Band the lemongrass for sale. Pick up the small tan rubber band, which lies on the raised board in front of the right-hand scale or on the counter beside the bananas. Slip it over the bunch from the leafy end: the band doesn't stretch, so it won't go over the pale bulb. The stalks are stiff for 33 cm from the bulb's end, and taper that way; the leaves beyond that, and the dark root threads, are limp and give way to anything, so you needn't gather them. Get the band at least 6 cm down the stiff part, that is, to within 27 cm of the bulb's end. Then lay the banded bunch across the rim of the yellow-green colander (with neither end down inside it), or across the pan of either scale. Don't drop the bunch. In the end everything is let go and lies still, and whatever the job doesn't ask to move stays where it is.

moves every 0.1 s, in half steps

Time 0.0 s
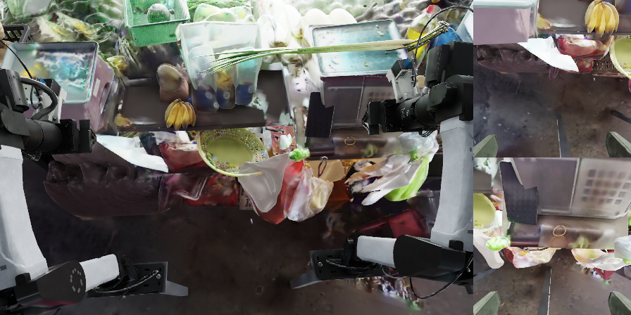C562 R588634343497588547600500507092 L410634331495588547600501508092

R501496512502492494500
R505490524505484486500
R510480547507470474494
R513466563514458465494
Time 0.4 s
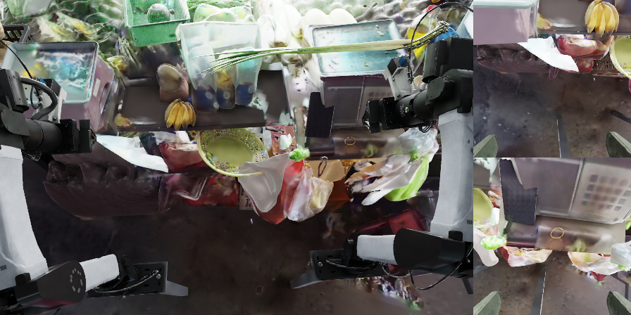C562 R589634347498589546599494516089 L410634331495588547600501508092

R512456577518446457492
R514456581518440451495
R514454583519436447492
R514456583519436445494
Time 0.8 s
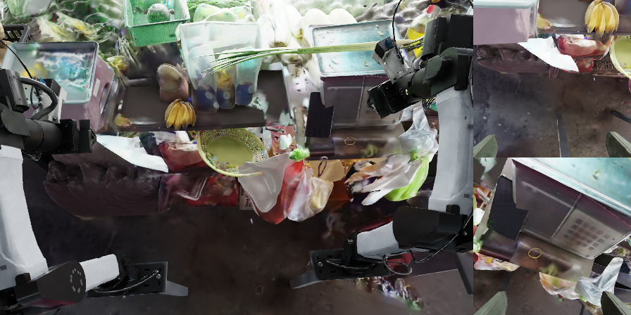C562 R591629360502585553587472541079 L410634331495588547600501508092

R514454583519434445493
R512454583519434445495
R512454585519434445492
R512454583519434443494
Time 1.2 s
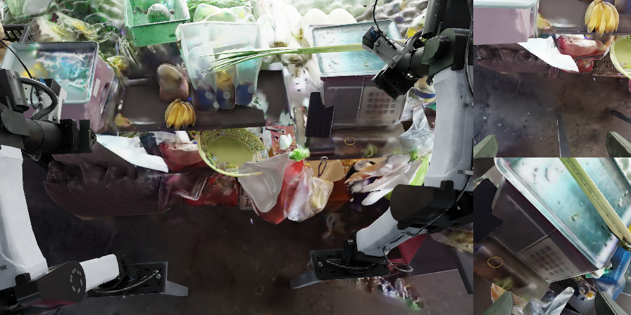C562 R593625372504580560563451560070 L410634331495588547600501508092

R512458585519434443493
R514462587517434445495
R509486595517438449495
R507510598514442453500
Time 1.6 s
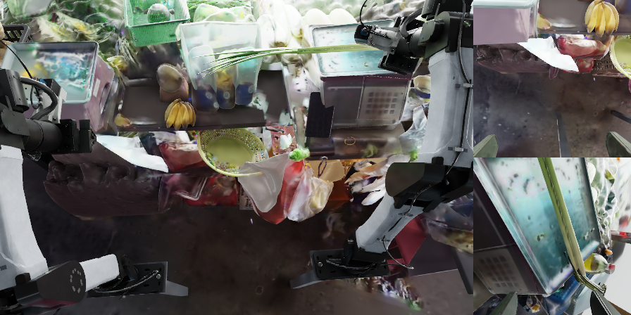C562 R595621389504572569522432570062 L410634331495588547600501508092

R502530586510452462500
R500538572507462470500
R497532550505472480500
R496532534501480488500
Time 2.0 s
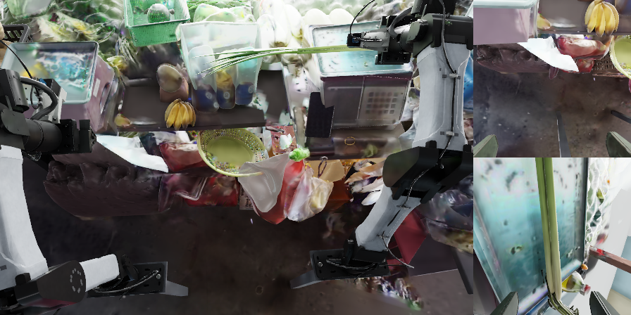C562 R596626400501569573499427569061 L410634331495588547600501508092

R497524522500488494500
R497516514500492498500
R498510508
R498506508
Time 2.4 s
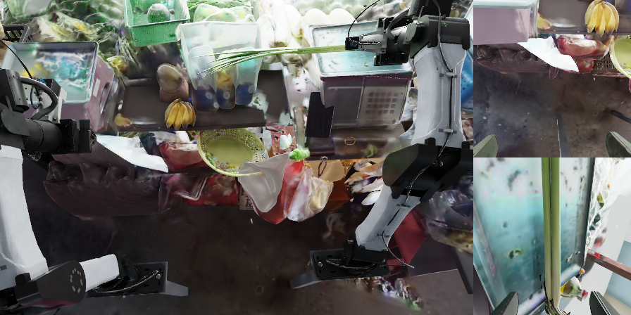C562 R596628401501569573495427569061 L410634331495588547600501508092

R500506508
R500506508
R500506506
R502506504
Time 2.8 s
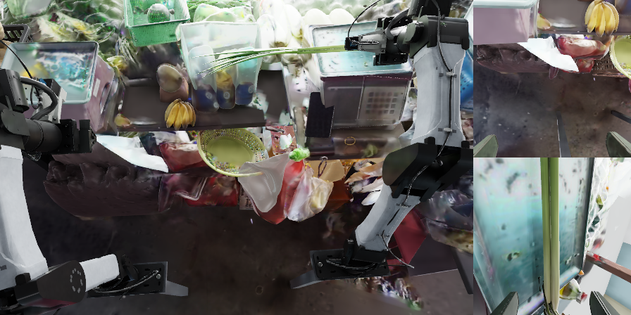C562 R595628402499568573494427568061 L410634331495588547600501508092

R502504502
hold
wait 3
R499510512500500500494
R501520524500500500494
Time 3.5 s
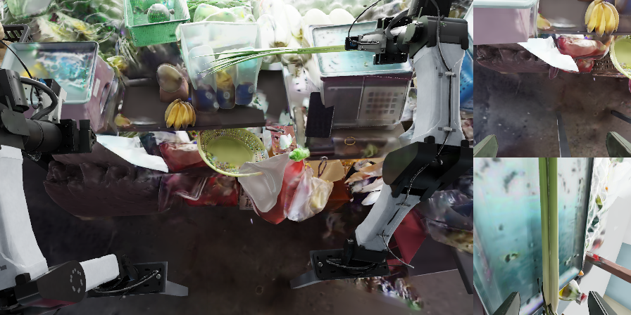C562 R596629403499568573494427568057 L410634331495588547600501508092

R500542540498500500488
R497556552498500500491
R495558554498500500489
R496554548496502500492
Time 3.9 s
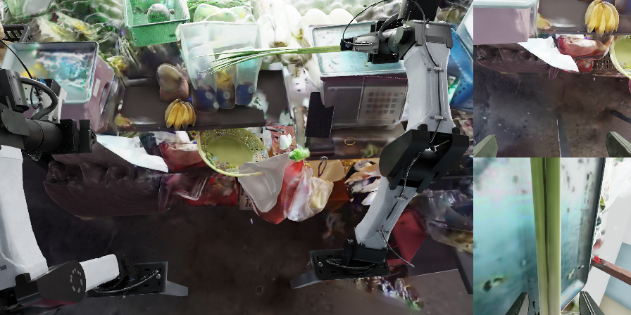C562 R597636411499568574494426568044 L410634331495588547600501508092

R496538536498502500492
R494522532
R493502524504502500494
R491496518504502500495
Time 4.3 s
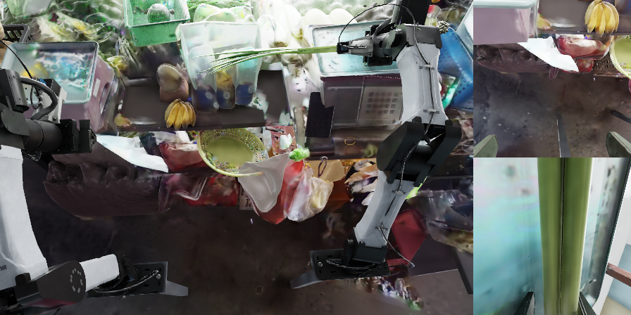C562 R597644416499569572495428569034 L410634331495588547600501508092

R489496513504502500492
R489496511502502500494
R490496507502502500486
R490496505502502500488
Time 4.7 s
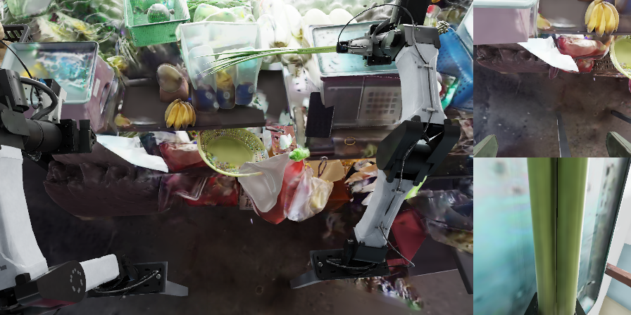C562 R598644418499569573494427569022 L410634331495588547600501508092

R490496503500502500479
R490498503500502500481
R490498503500502500482
R490498503500502500482
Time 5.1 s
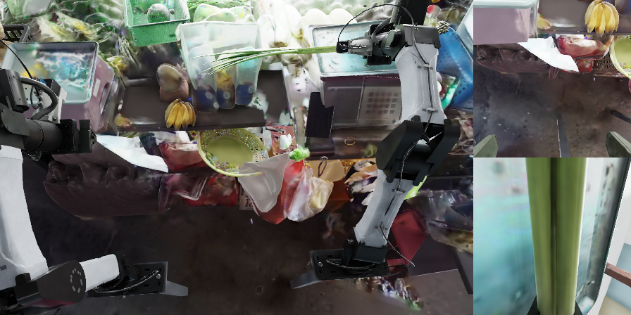C562 R598644418499569573494427568019 L410634331495588547600501508092

R490496501
R492496502
R494496502
R496498500
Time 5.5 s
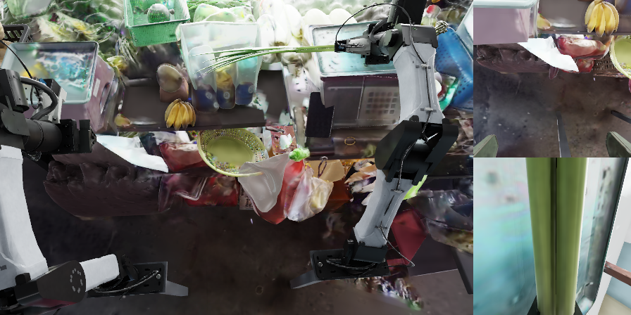C562 R597644418500568573495427568019 L410634331495588547600501508092

hold
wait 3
R501474488
R499450478
R490416455
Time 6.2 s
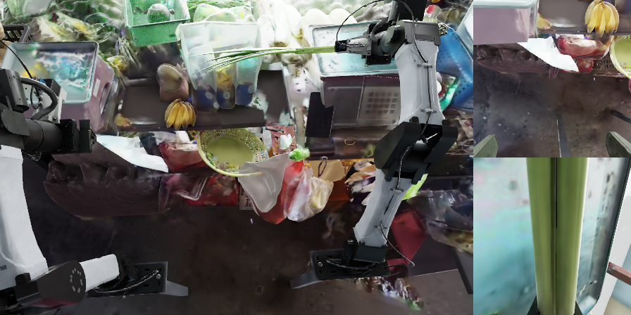C562 R596643416499572570495430571019 L410634331495588547600501508092

R479384439506500498490
R448386409504500498490
R427386392508500498490
R408416373502502498490
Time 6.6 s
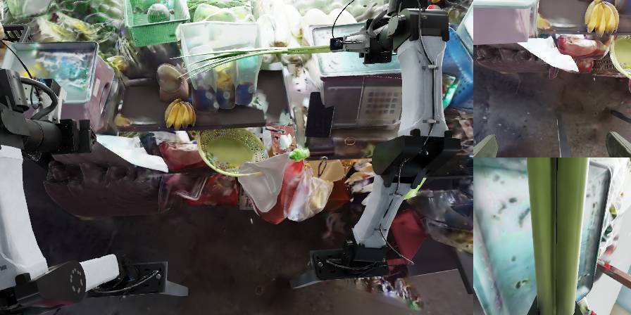C562 R587633404498575566494434575019 L410634331495588547600501508092

R403436363498504500490
R398462371498506500490
R396486381496508500490
R391506396494512498490
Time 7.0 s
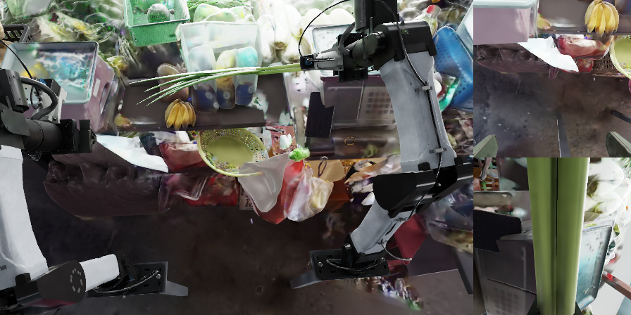C562 R562628381494579561489439579019 L410634331495588547600501508092

R391516406494514500490
R390526422496516500490
R391532430496518500490
R389536440498518500490
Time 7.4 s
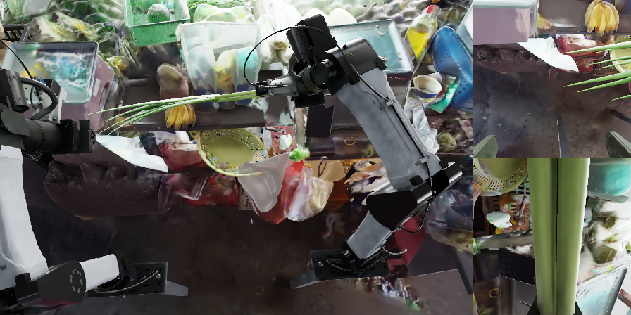C562 R540634368495583555487445582019 L410634331495588547600501508092

R386544454498518502490
R386568466494518500490
R383578474494518500490
R387582480496516502490
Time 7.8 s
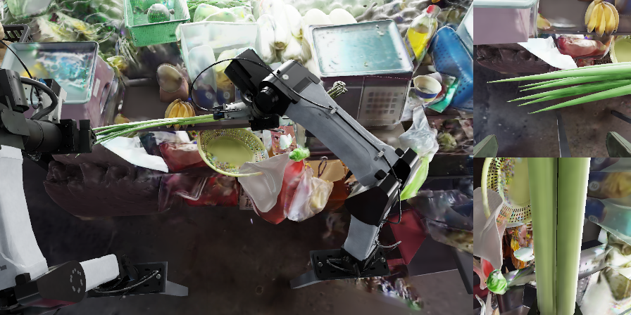C562 R514649358497587548487452587019 L410634331495588547600501508092

R389580486498516504490
R400588499502514506490
R410602507502512508490
R441622517500510506490
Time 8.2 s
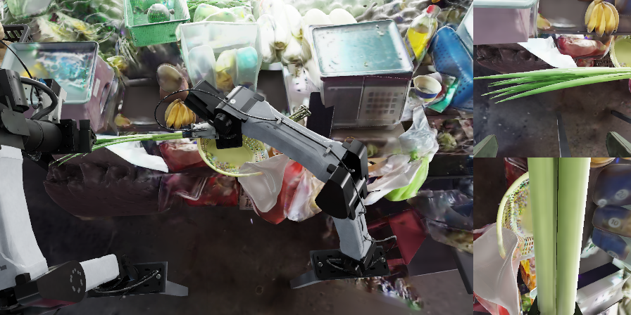C562 R496664356497589546490454588019 L410634331495588547600501508092

R471648521494508500490
R497664526492506496490
R511666529490504496490
R531662530490502498490
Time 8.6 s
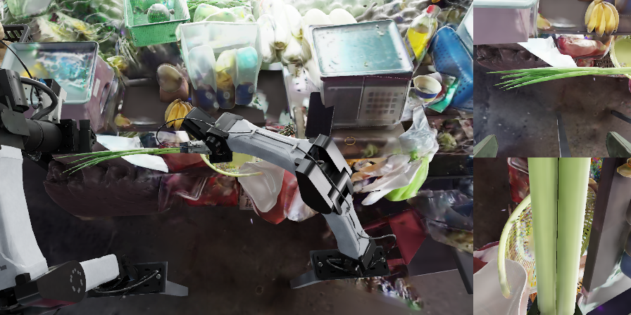C562 R490690359497590544492456589019 L410634331495588547600501508092

R550660537492502498490
R568638533494500496490
R575620526494498494490
R571586518496496496490
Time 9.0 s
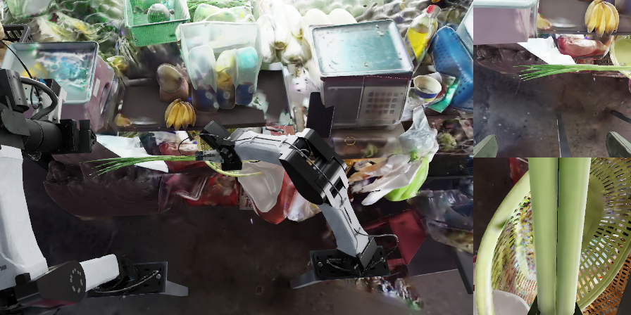C562 R498717364498591542495458591019 L410634331495588547600501508092

R563564515
R548540510
R534524510
R522512507
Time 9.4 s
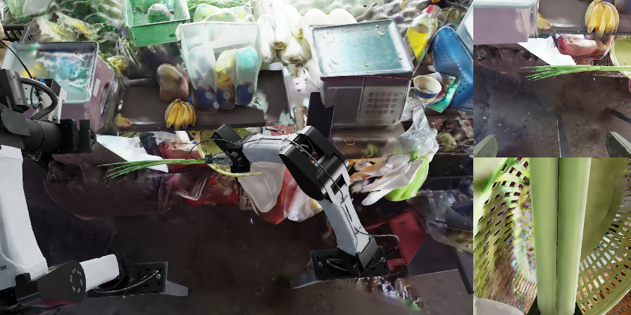C562 R504723365498591541494459591018 L410634331495588547600501508092

R516508507
R516506507
R516504507
R516506507
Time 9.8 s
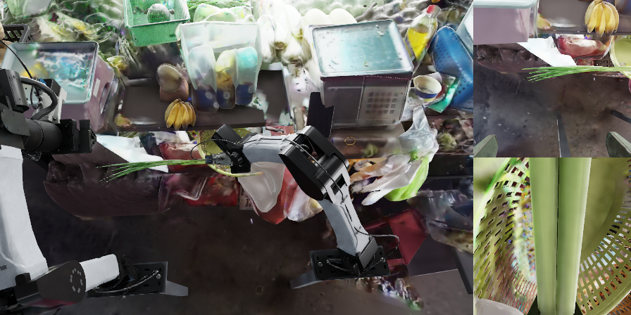C562 R504723365498591541493459591018 L410634331495588547600501508092

R516506507
R516504505
R514502503
R512502501
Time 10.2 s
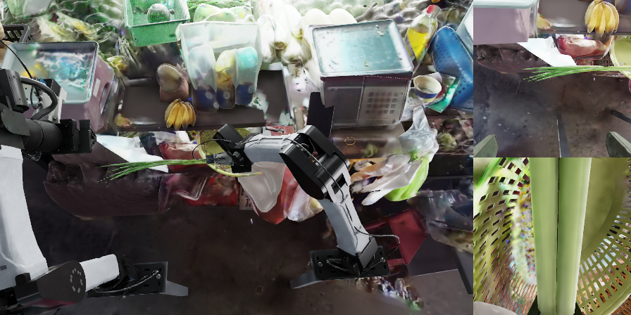C562 R505724365497591541493459591018 L410634331495588547600501508092

R510500501
R508500500
R506498500
R506498498
R504498498
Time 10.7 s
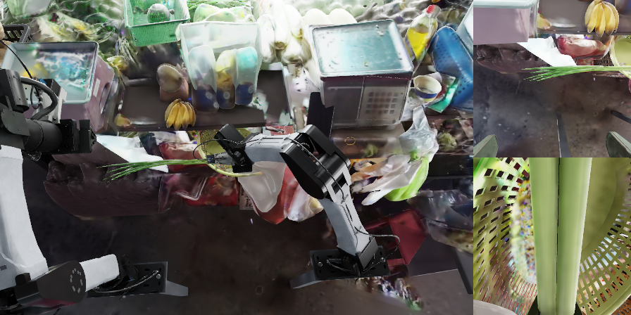C562 R505724366497591541493459591018 L410634331495588547600501508092

R504498498
hold
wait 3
R498496500500500500514
R498496500500500500513
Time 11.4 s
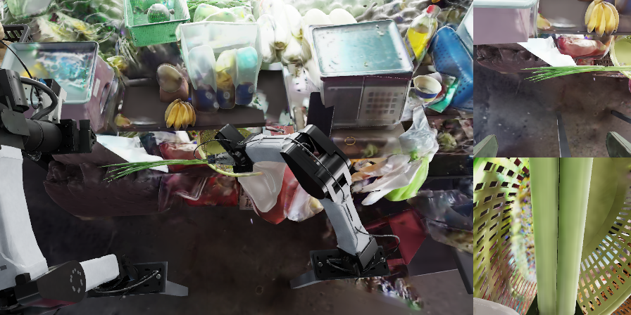C562 R507725365498592540492460591025 L410634331495588547600501508092

R496492500500500500530
R490484503504500502520
R488484505504500504510
R486484505
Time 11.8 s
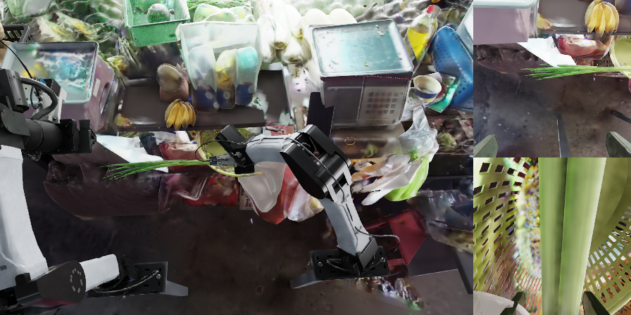C562 R508725364500592539492461592050 L410634331495588547600501508092

R484484505504500506500
R484484505504500506500
R484484505504500506500
R486484505
R486484505
R488486505
R490490505
R492494506
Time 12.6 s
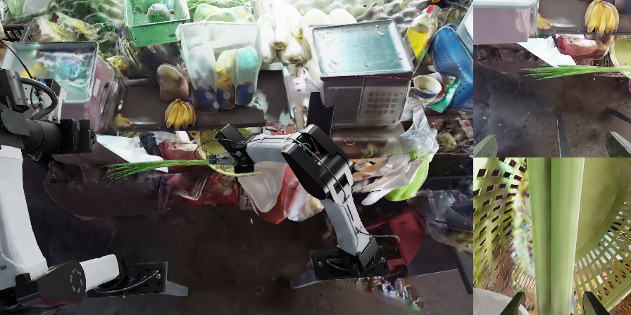C562 R507724365499592540493460591050 L410634331495588547600501508092

R494496504
R494496504
R494496504
R494496502
R494496504
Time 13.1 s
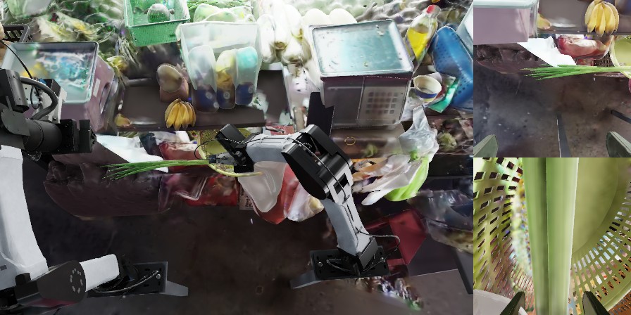C562 R507723365499591541493459591050 L410634331495588547600501508092

R496498502
hold
hold
hold
R501476488
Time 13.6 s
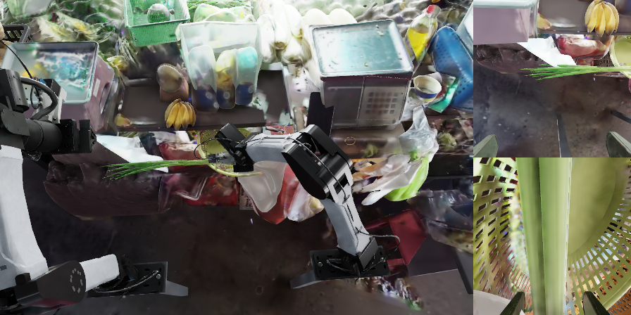C562 R507723366498591541494459591050 L410634331495588547600501508092

R501452478
R506408458498508502500
R509384442498514504500
R513364437497532514500 L520512507502510502500
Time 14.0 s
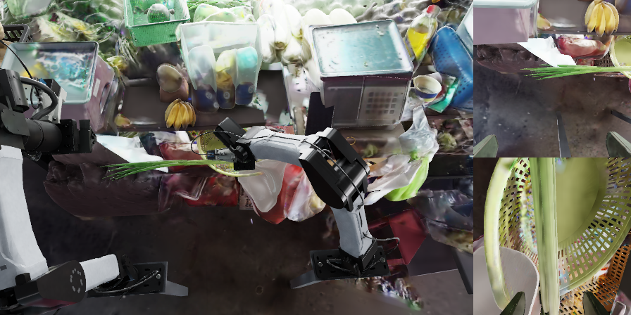C562 R507710361498592540496460592050 L410634331495588547600501508092

R517354441499548520500 L539526512502522502500
R533352450499570528500 L573546520504538504494
R544354458498588534500 L597554523506552508494
R572376468498600538500 L617564526507564510492
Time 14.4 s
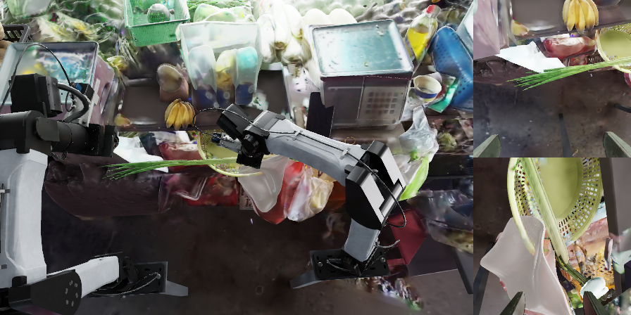C562 R514680349500593537532465588050 L423643336503587549599504487086

R589396476498608540500 L623572528507568510495
R613422484494610538500 L625578528507572512493
R625434490494612538500 L627578526507574512494
R631448493492612538500 L629582528505574512492
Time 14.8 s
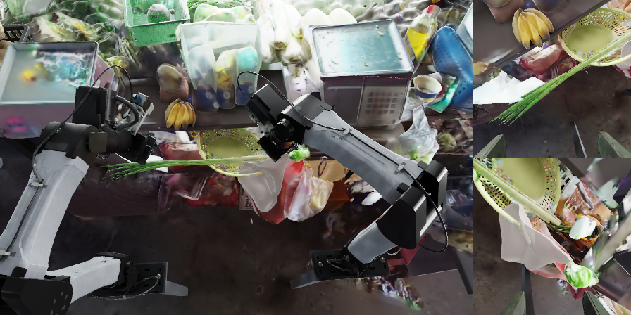C562 R533664346502593537580476556050 L444655343517585550587511451076

R635460493492610536500 L631590531501576512495
R638476497490608534500 L633594529501578512493
R640486499489608529500 L635592527501580510495
R640502507487606523500 L631594525503578510493
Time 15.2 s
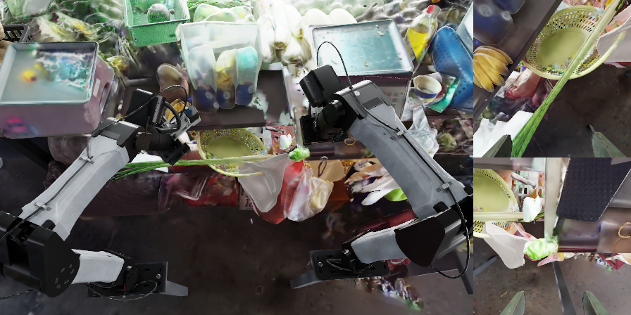C562 R557656347506594533600494501050 L466670351530585543561518422067

R639508517489606519500 L629598525504576508495
R637518533491606514500 L621604524504570508495
R638530543492606510500 L617606528504566506500
R618564552488598505500 L605596531506558504500
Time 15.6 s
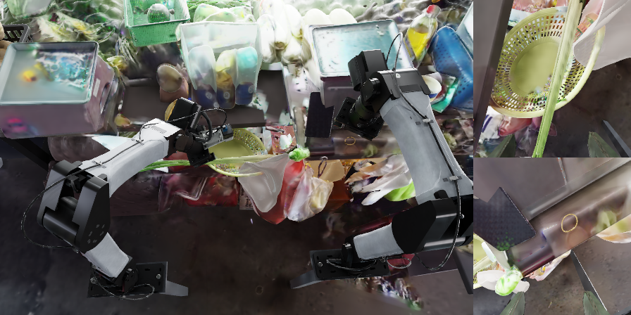C562 R581656353515595527584502446050 L484691355537588530530519407062

R599586555486592503500 L596582535508550500500
R563594553488572501500 L577566528508540498500
R542594548490558499500 L565556525506532496500
R522576531492540498500 L549538518504524494500
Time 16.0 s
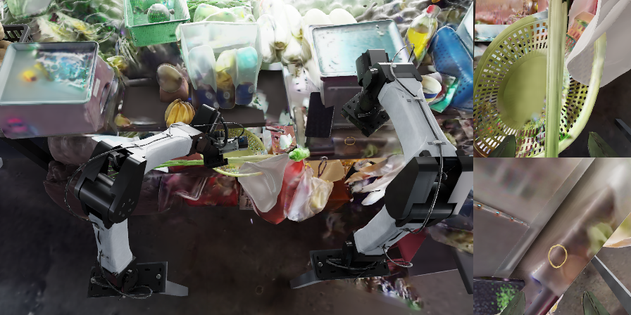C562 R589668362519597518559503420050 L493706360539589525513521403062

R517566517490530498500 L543522516504518494500
R516548503490518496500 L534504510504514494500
R514542497488512493500 L528494507504510492500
R514538491486508493500 L524490507504508492500
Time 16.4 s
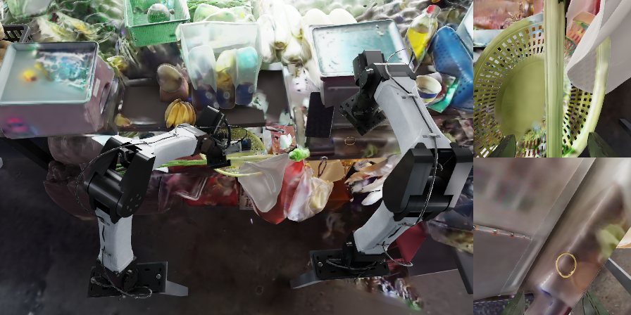C562 R590670365519597518552505415050 L495708361540588524509522403062

R514538491486504493500 L522490505502508492500
R514538491486502493500 L520492503502508494500
R514538491486502493500 L520492505502506494500
R512534491486502495500 L516494503502506494500
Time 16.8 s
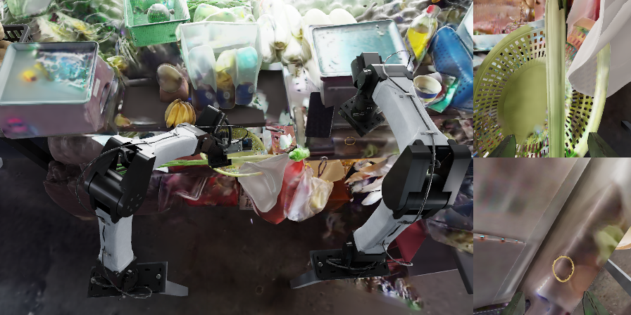C562 R590673364521597514551502414050 L497708361542587524508523403062

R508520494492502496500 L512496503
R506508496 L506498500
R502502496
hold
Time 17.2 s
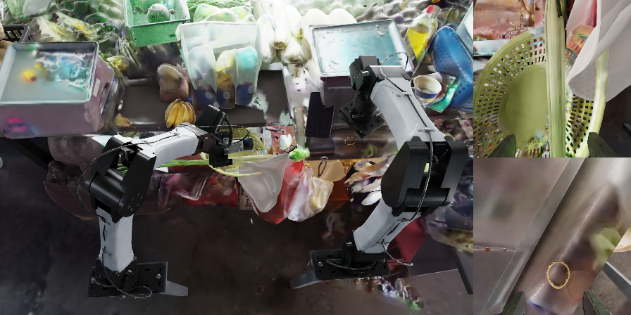C562 R591675364523597511551498414050 L498707361544587524507523403062

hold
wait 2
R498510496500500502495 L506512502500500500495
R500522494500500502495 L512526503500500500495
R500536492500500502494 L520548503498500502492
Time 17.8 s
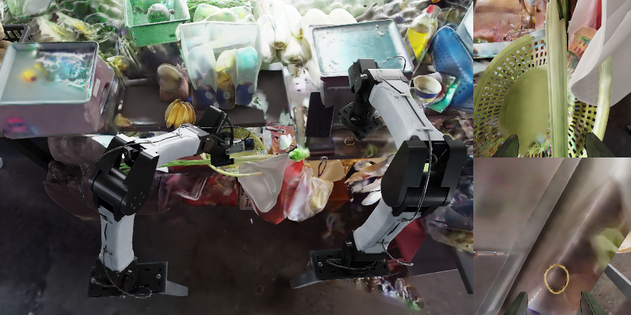C562 R592679363523597511550498414045 L500710362545586524506524403056

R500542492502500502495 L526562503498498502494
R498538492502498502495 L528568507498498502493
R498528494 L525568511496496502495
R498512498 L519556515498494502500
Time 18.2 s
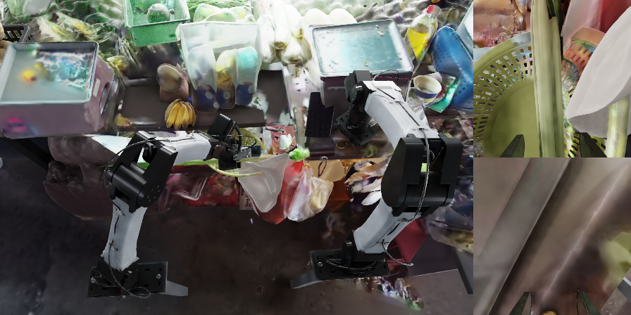C562 R592686362523597510550498413040 L506721363545586522504523403048

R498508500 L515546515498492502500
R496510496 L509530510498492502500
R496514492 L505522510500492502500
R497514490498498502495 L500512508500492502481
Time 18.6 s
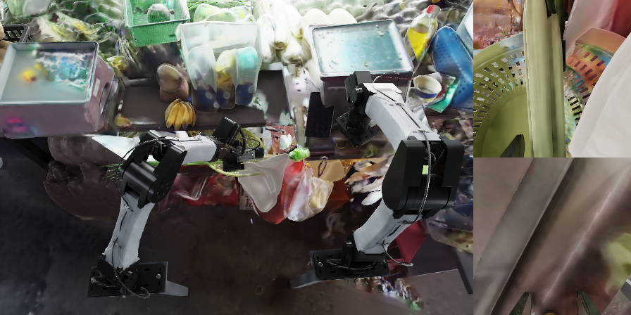C562 R592686362523597513550500413038 L508726364546586522504523403042

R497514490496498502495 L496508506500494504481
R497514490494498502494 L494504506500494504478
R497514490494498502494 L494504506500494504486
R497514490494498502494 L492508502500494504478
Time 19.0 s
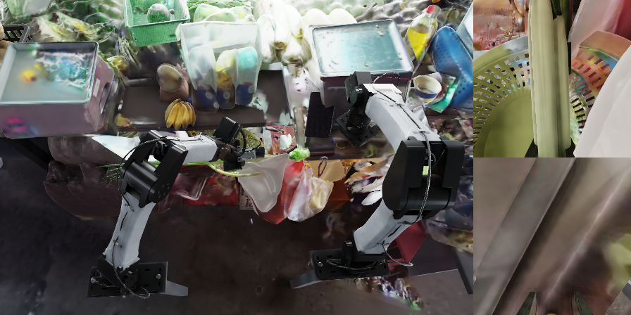C562 R592686363523596514550501413030 L509726365546586522504523403018

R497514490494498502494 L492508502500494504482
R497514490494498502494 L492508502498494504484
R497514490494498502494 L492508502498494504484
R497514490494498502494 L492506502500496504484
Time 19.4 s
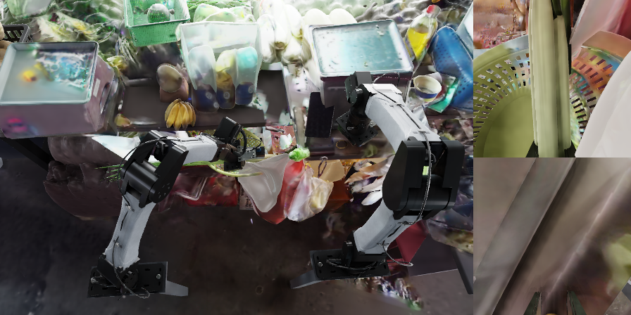C562 R592686362523596514550501413022 L509726365545586523505523403017

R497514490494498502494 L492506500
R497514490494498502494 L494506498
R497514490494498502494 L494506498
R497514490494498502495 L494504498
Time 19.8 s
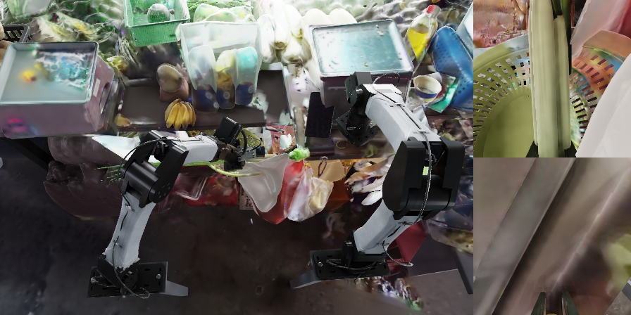C562 R592686362523596514550501413014 L509726365545586523506523403017

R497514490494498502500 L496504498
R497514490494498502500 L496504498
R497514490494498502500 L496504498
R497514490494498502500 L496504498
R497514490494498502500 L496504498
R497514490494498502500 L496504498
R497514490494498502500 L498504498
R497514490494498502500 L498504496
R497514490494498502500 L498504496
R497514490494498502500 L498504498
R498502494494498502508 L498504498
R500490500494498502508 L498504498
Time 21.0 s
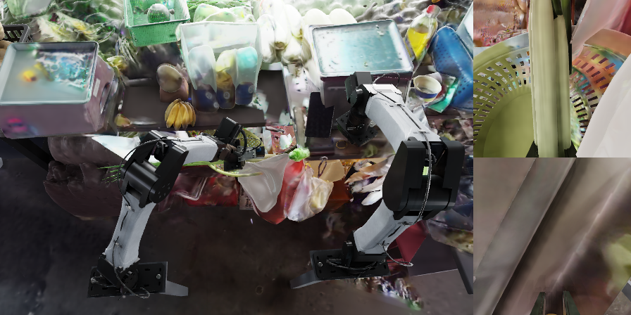C562 R592686362523596514550501413015 L509726365544586524506523403017

R496480502496498502515 L498502496
R492468506498498502511 L498502498
R480454505502498502517 L498502498
R470440508508498502512 L498502498
